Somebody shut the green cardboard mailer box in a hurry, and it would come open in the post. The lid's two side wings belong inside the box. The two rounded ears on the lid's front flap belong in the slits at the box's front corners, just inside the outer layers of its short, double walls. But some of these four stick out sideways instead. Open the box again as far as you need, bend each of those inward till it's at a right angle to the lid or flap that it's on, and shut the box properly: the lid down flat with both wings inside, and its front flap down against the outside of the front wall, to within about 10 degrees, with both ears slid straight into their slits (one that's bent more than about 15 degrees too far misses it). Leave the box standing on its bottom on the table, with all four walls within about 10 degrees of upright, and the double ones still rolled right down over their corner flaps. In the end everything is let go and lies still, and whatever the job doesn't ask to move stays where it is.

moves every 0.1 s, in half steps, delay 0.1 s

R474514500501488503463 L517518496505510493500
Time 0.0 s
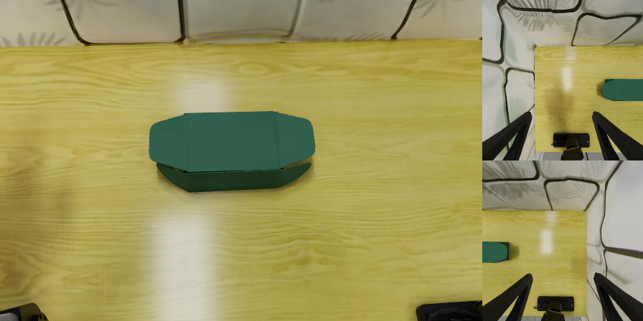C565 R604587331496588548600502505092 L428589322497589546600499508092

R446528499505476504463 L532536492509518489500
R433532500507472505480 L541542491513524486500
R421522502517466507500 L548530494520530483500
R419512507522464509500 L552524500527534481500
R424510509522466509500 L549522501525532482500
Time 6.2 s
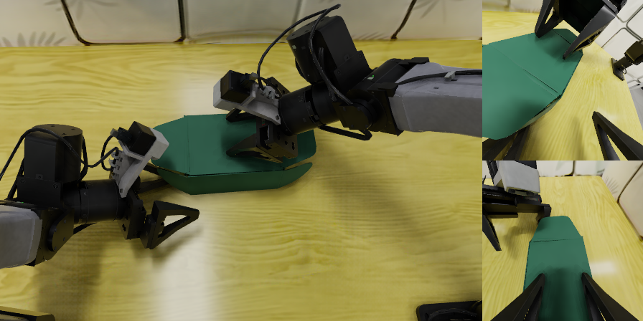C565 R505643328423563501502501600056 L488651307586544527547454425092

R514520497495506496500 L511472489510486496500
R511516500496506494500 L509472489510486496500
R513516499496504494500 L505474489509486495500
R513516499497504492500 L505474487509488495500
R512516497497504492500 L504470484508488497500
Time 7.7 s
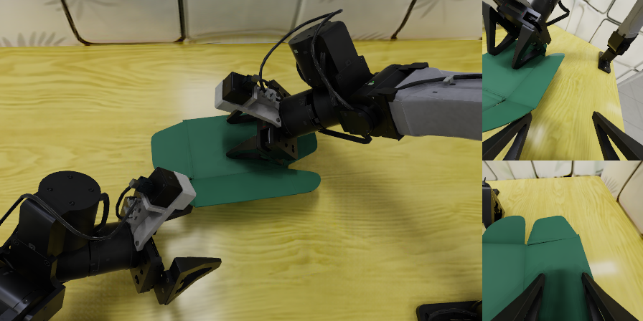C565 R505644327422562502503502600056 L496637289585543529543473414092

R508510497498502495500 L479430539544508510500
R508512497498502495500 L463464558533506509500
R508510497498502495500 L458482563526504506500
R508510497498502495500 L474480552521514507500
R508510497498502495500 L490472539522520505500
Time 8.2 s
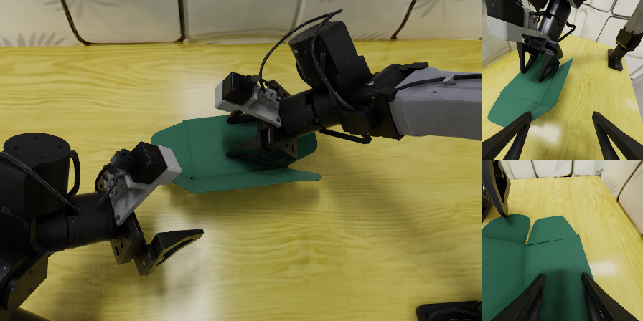C565 R505644327422562502503502600056 L489631298582545535544488411092

R508510497498502495500 L497468538522520505500
R508512497498502495500 L495474537520516504500
R508510497498502495500 L496476531520514504500
R508510497498502495500 L497474529519512501500
R508510497498502495500 L497472527519510501500
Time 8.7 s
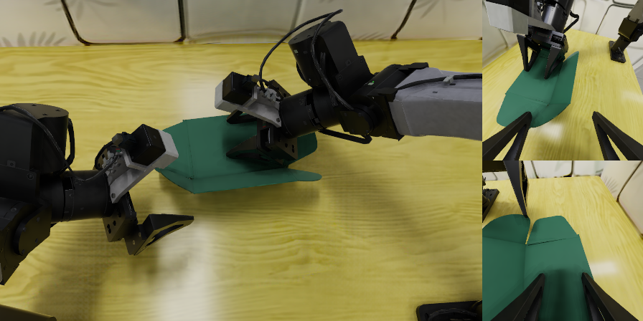C565 R505644327422562502503502600056 L487634303582550528538490408092

R508510497498502495500 L497472529516510503500
R508510497498502495500 L497474529514508502500
R508510497498502495500 L497474529514508502500
R508510497498502495500 L499474523513506499500
R508510497498502495500 L501472518513506499500
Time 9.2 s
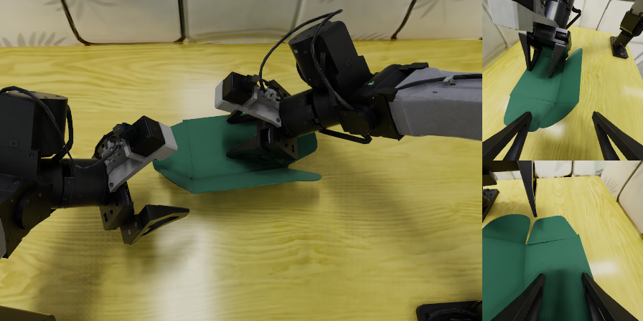C565 R505644327422562502503502600056 L486635306582552526535491407092

R508510497498502495500 L502470516514504497500
R508510497498502495500 L502470516514504497500
R508510497498502495500 L502470516514504497500
R508510497498502495500 L502470516514504497500
R508510497498502495500 L503474514512502498500
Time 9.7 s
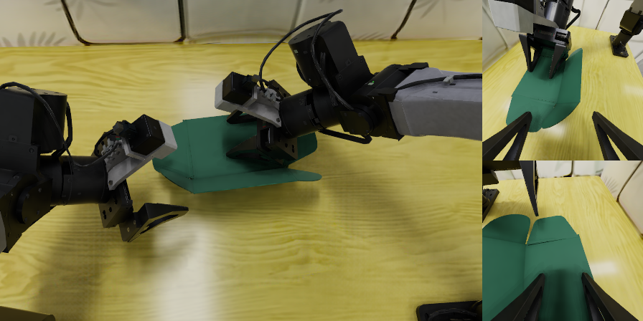C565 R505644327422562502503502600056 L486634306582551526534493406092

R508510497498502495500 L501484507507502499500
R508510497498502495500 L501492503
R508510497498502495500 L500496500
R508510497498502495500
R508510497498502495500
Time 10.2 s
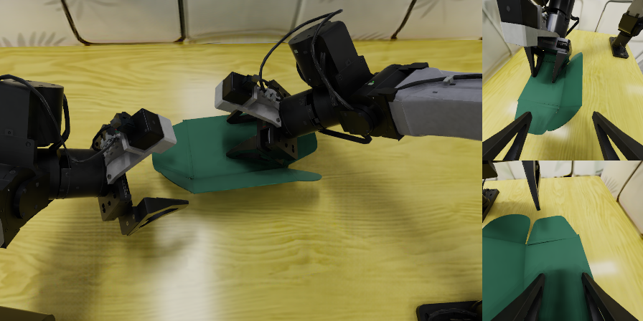C565 R505644327422562502503502600056 L486632308583550527533497406092

R508510497498502495500 L503518488500488500463
R508510497498502495500 L508538475500478500463
R508510497498502495500 L499550465500478500480
R508510497498502495500 L488550471499480502500
R508510497498502495500 L484542487501484503500
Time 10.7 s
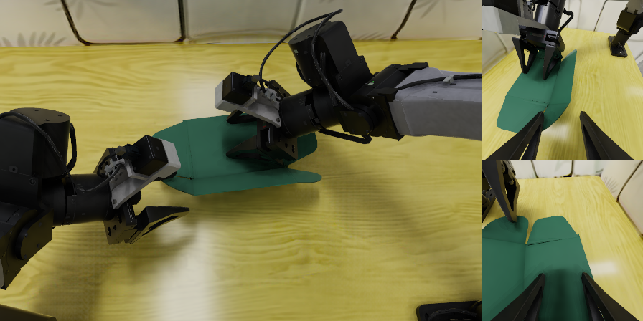C565 R505644327422562502503502600056 L487635301582549529535496406055

R510510498498502495500 L485542485501486503500
R510510498498502495500 L494546482501488503500
R508510497498502495500 L502546479501490503500
R508510497498502495500 L514542482501490503500
R509512495498502495500 L520534489501490503500
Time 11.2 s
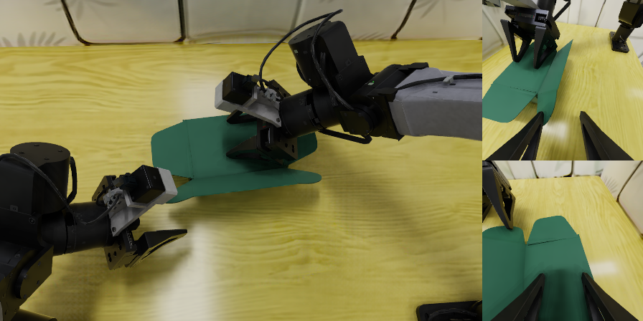C565 R505644327422562502503502600056 L487642295582549531537496407055

R508510497498502495500 L515526500501488503500
R508510497498502495500 L512520512504486502500
R508510497498502495500 L511516515504484502500
R508510497498502495500 L512516514504486502500
R508510497498502495500 L512516514504486502500
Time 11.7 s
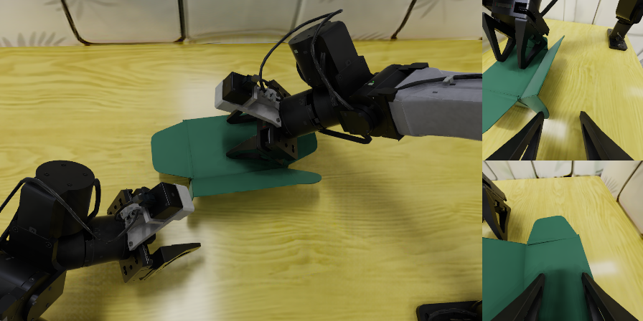C565 R505644327422562502503502600056 L492644292582549530536497407055

R508510497498502495500 L505516513502486501500
R508510497498502495500 L507518514501486503500
R508510497498502495500 L507514514502486501500
R508510497498502495500 L507514514502488501500
R508510497498502495500 L500512515502488501500
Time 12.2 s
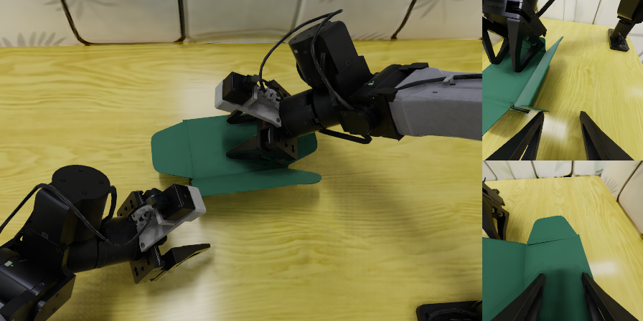C565 R505644327422562502503502600056 L495645292581550530537497407055

R508510497498502495500 L496512514504488502500
R508510497498502495500 L497510512504488502500
R508510497498502495500 L495510511504490500500
R508510497498502495500 L495512511502490501500
R508510497498502495500 L495508511503492499500
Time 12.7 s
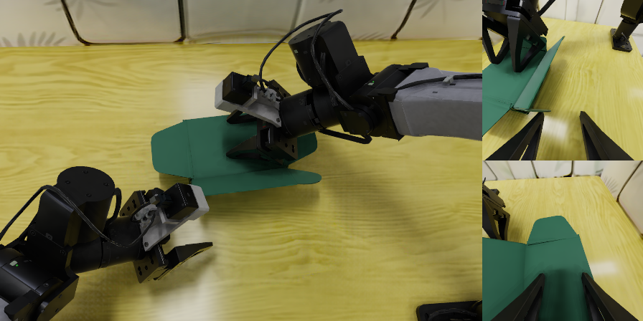C565 R505644327422562502503502600056 L495646293580550532539497408055

R508510497498502495500 L498502510503494499500
R508510497498502495500 L500500506
R508510497498502495500 L499498502
R508510497498502495500
R508510497498502495500
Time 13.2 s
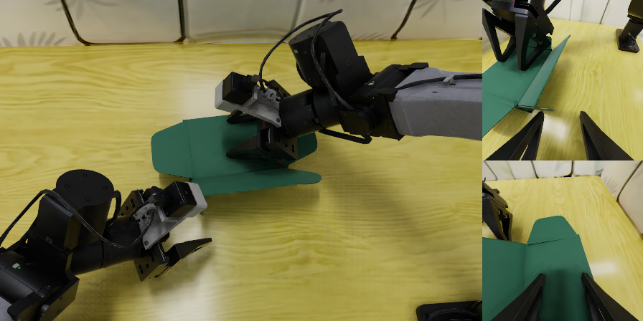C565 R505644327422562502503502600056 L495646295579549536542498409055

R508510497498502495500 L500504496
R508510497498502495500 L500504496
R508510497498502495500
R508510497498502495500
R508510497498502495500
R502502501498502495500 L478502495
R496494505498502495500 L457502493
R497462507498502495500 L456480492510504513500
R497432507498502495500 L469462485520510526500
R497410507 L484446480528516538500
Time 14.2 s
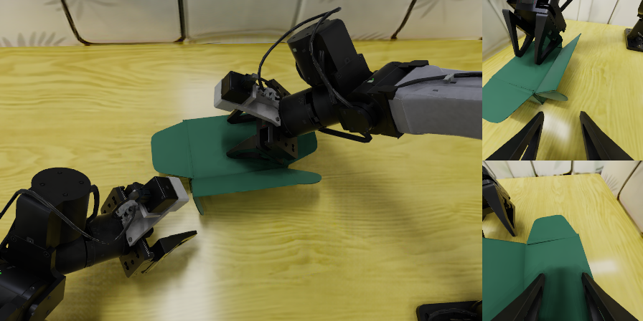C565 R505644327424565502504503600055 L489645296577549541546502411055

R494390504 L481434494534512543500
R515392506505494519500 L477452499530506543500
R538398514509492534500 L476470501525502543500
R559412514512488544500 L480480500524500541500
R539430506512486540500 L482484501520500530500
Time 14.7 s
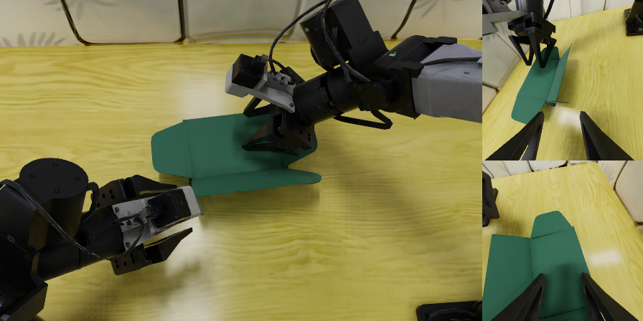C565 R513639328428569501510509599055 L489634295571554545536528411055

R527428503516478544500 L492482508523498527500
R524418504522474551500 L505484509525498528500
R543414507524474558500 L518478510531500528500
R528414512525480549500 L508476516526496522500
R525412508528476551500 L506474526528490521500
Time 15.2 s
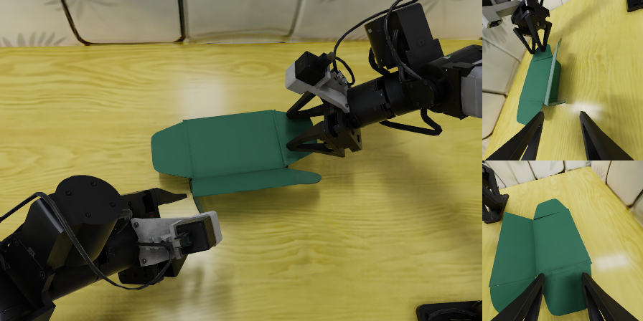C565 R529640330420560499510516598055 L492635292564561547525542413055

R530414506530474554500 L514466530532492518500
R552418506528476557500 L527462524537496520500
R536424507526480548500 L519458527532494511500
R536430496522476546500 L519454532534492512500
R541436489519474547500 L524450532537494511500
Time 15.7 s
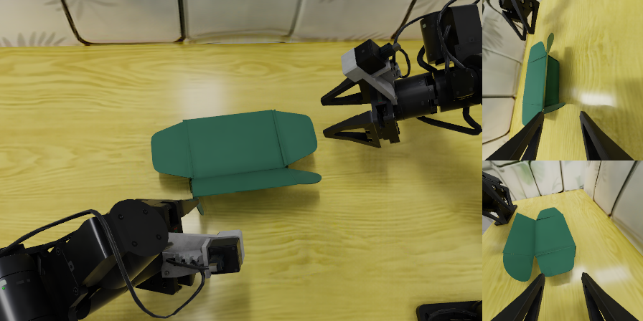C565 R540636333411546500506511599055 L495637292555564554516555418055

R562442496516476550500 L534450527539496516500
R545442506516482544500 L526454526530496511500
R513438501519486538500 L514454528523494501500
R490434494519488532500 L506454526518494494500
R484438502517492527500 L516466535516494494500
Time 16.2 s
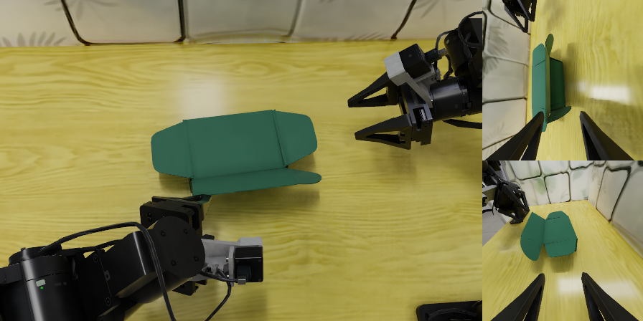C565 R551636332406534493497511599055 L498637293548563561508566425055

R484442506516494524500 L524480545513496495500
R485444511516496524500 L522482542511496494500
R486448512513496521500 L524490541509498495500
R488456508510498517500 L527490533509502493500
R491468505505498513500 L530492532508502492500
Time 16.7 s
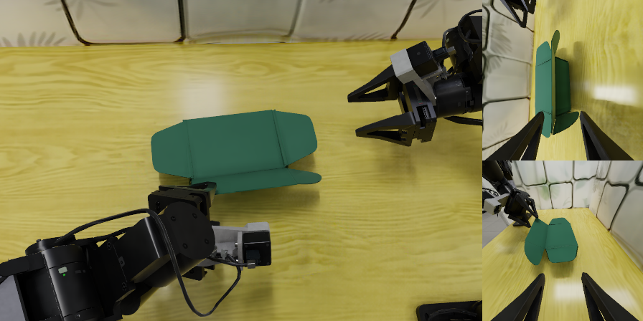C565 R550632332405529492494505600055 L500638298546561565511569428055

R496480500502500510500 L525492523507502494500
R497488501 L522492520505504493500
R500492500 L520492519505504493500
L517496520504502495500
L516500520
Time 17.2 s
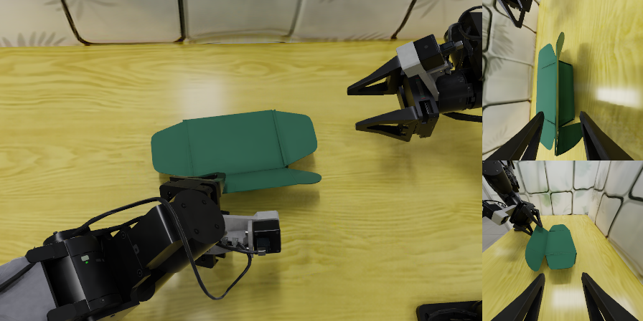C565 R549629332403523492493503600055 L503639302547559566512569429055

L516500518
R502504501 L516500520
R502504501 L513498514
R502504501 L510494513
R502504501 L508490508503504497500
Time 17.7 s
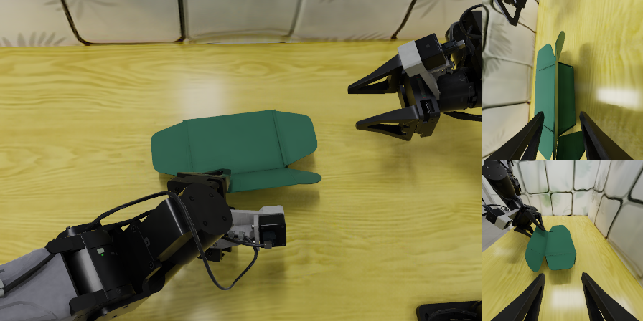C565 R549628332403523492493503600055 L505641304547559566512570429055

R502504501 L506492507
R500504500 L504494506
R500504500 L504494506
R500504500 L502494505
R500504500 L503496503
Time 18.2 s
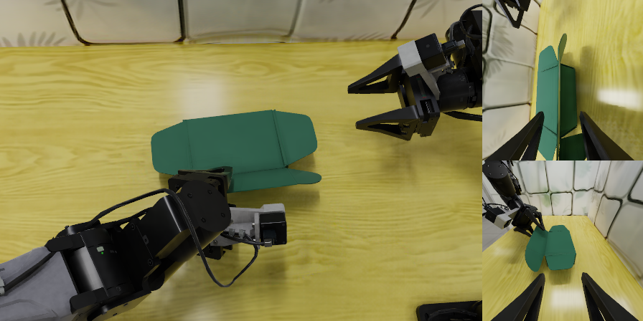C565 R549628332403523493493502600055 L505641304548558566512570430055

R500504500 L502498501
R501504498 L502498501
R501504498
R501504498
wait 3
L501496503496500498460
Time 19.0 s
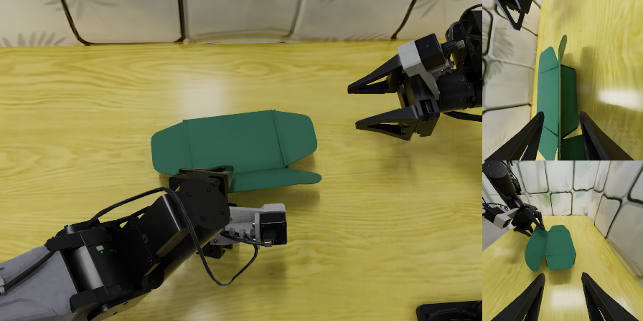C565 R549629333403523493493502600055 L506640305548558566512570430055

L501496503492502499460
L501496503492502499464
L503494499494502500484
L504496495
L502496494
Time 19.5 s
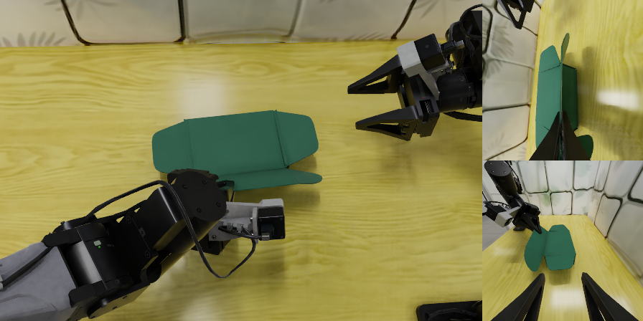C565 R549629333403524493493502600055 L505640306549558565513569428002

L502470501485502500500
L500444506475500498500
R496468524 L497424518467500497498
R491438546 L491426516461500494498
R491438546 L487440516456502497498
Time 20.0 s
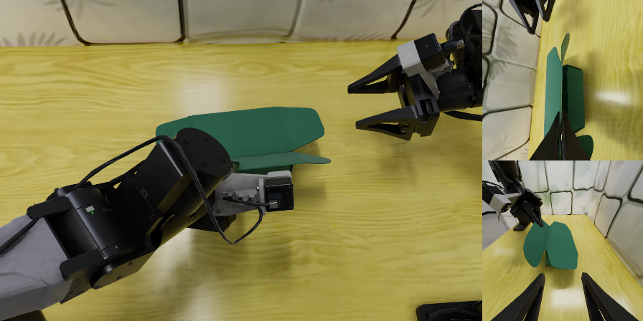C565 R549627334403524493493501600055 L507629310550562560515562423002

R493462527 L486458513450504501498
R496496500485498500500 L488472519447506502498
R495504496485496500500 L487476521448508500498
R496504498487496499500 L487482521452510500498
R495504502491498501500 L489488515457510499498
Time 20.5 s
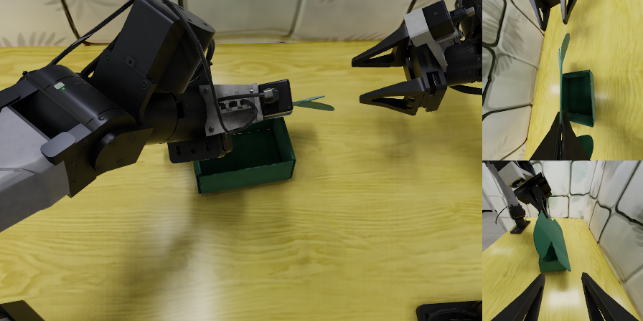C565 R549620338403524494494500600055 L505615322552572545520541411002

R497504501 L494492508463512500498
L497500492471510501498
L497504492476510501498
L497506492478508500498
L495504502478506500498
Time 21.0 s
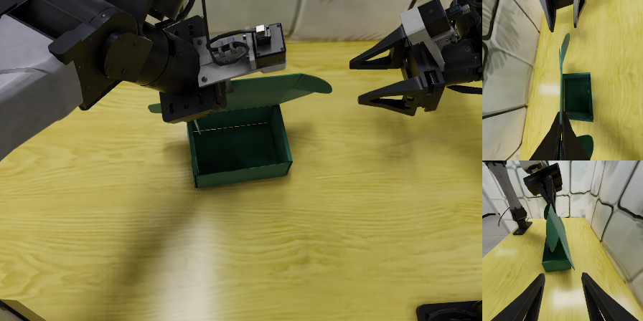C565 R548621338403524492493504600055 L504612328554578532519526405002

R498496504 L497502503481506499498
R499496502 L498502499483506499498
L497502497485506500498
L497502497485506500498
L497504497485504500498
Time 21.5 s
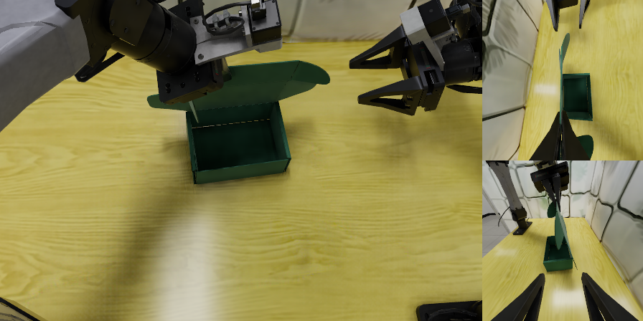C565 R548621338403524492493504600055 L503611332555579527518520404002

L499506493487504501498
L499508487489504500498
L500508485489504500498
L500508485491504501498
L499508487491504501498
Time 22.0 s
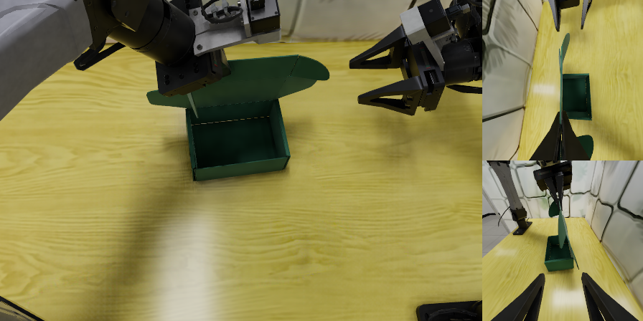C565 R548621338403524492493504600055 L503611333555580525518517403002

L499508487491504501498
L498508488493502501498
L498506490495502502498
L499504493
L499504497
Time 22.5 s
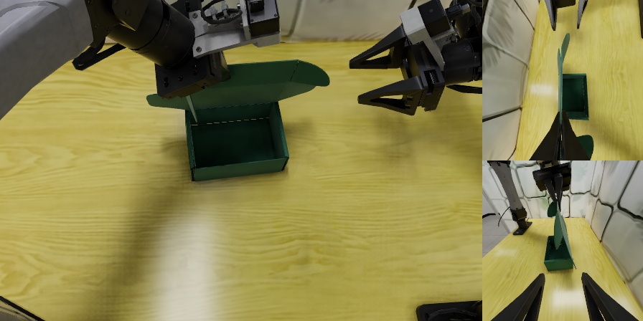C565 R548621338403524492493504600055 L503611331555581521517514402002

hold
hold
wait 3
R482488481501510503500
R462476460500520504500
R458470454500524504500
